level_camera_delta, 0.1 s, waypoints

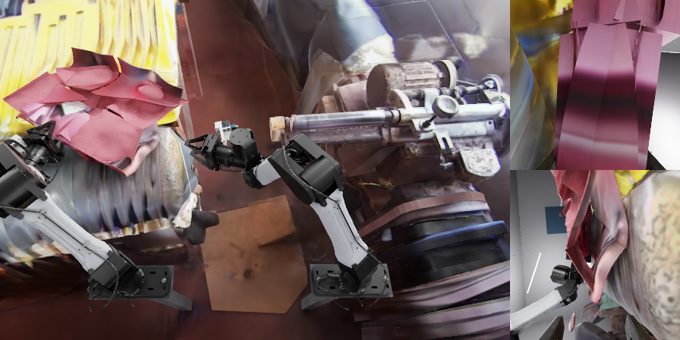R -184 811 491, -95 14 29, 13 99 -7, 51. L -611 817 557, 10 24 97, -1 -97 24, 57. Camera 887, 1 89 46, 100 -1 0

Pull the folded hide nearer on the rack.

R514463486511511509502 L488500497500497503462
